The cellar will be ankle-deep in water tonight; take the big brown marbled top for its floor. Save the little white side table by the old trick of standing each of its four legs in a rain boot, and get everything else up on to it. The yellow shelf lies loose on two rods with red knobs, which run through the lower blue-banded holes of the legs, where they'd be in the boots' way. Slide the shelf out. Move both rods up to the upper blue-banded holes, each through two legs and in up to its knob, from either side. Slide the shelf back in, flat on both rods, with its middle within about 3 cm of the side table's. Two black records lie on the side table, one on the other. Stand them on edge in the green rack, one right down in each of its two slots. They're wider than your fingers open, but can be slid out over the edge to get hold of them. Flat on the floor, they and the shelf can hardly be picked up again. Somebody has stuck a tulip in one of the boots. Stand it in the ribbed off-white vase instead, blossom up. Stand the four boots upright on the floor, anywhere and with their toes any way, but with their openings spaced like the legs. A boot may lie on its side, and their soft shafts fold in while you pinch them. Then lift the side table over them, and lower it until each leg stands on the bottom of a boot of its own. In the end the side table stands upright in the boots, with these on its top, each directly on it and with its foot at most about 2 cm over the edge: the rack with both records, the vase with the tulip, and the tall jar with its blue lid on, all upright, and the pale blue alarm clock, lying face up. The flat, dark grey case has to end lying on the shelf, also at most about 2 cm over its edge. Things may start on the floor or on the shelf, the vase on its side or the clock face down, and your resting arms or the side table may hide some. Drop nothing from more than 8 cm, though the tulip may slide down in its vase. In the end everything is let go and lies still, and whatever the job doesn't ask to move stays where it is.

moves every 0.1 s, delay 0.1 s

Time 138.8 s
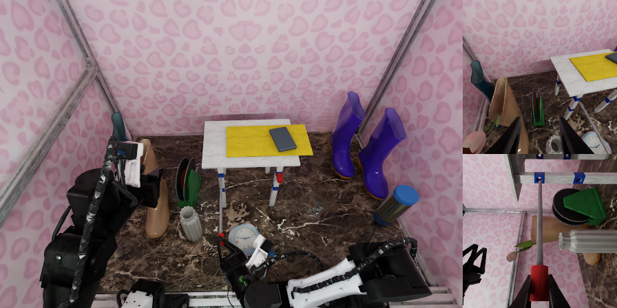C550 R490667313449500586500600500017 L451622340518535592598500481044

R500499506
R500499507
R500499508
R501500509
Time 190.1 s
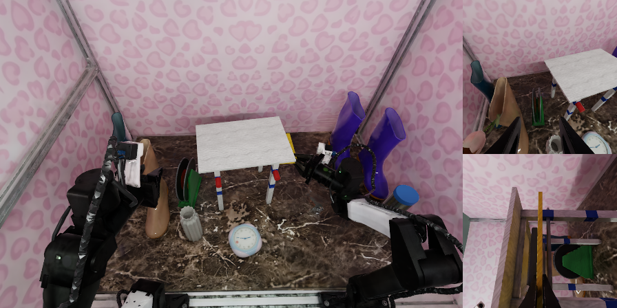C550 R548662382424500565500600501005 L451622340518535592598500481044

hold
R502499500
R504499501500500499495
R506499502
R507499503
R508499503500499500495
R508499504500499500495
R508498506500498500495
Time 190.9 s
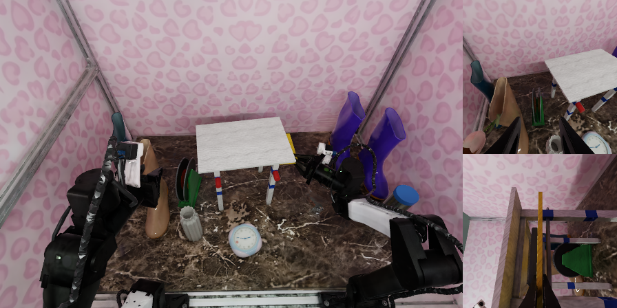C550 R549662381423500564500600501005 L451622340518535592598500481044

R507498507
R507498508500499500495
R510499510500501500495
R511499511
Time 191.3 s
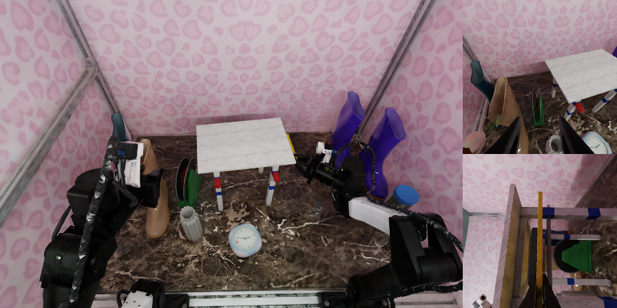C550 R548662381420500560500600501005 L451622340518535592598500481044

R511499511
R510499510
R510499509
R510499509
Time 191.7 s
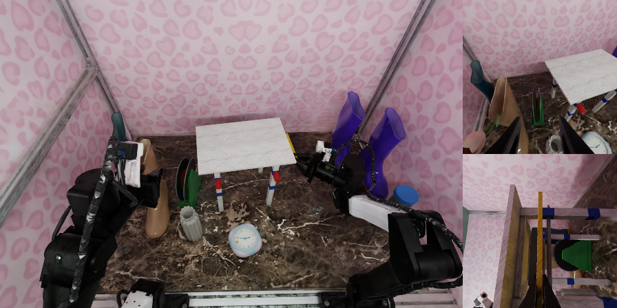C550 R549662382419500558500600501005 L451622340518535592598500481044

R510499509
R509499509
R508499508500503500495
R507499507500503500495
